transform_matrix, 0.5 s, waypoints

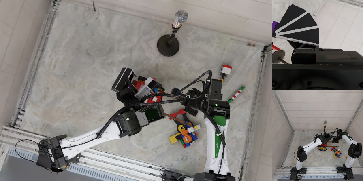R 371 -187 155, 9 48 -87, -98 18 0, 10. L 373 60 289, 80 43 -42, 18 49 85, 4. Camera 236 -15 1139, 13 3 -99, 24 -97 0
right matrix: -0.158 -0.983 0.091 0.371 -0.856 0.183 0.483 -0.187 -0.492 -0.001 -0.871 0.155; gripper: 0.010
left matrix: -0.571 0.176 0.802 0.373 0.756 0.494 0.430 0.060 -0.320 0.851 -0.416 0.289; gripper: 0.004

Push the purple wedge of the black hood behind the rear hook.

right matrix: -0.158 -0.983 0.091 0.370 -0.856 0.183 0.483 -0.188 -0.491 -0.002 -0.871 0.156; gripper: 0.000
left matrix: -0.580 0.098 0.809 0.372 0.730 0.503 0.463 0.059 -0.361 0.859 -0.363 0.272; gripper: 0.000
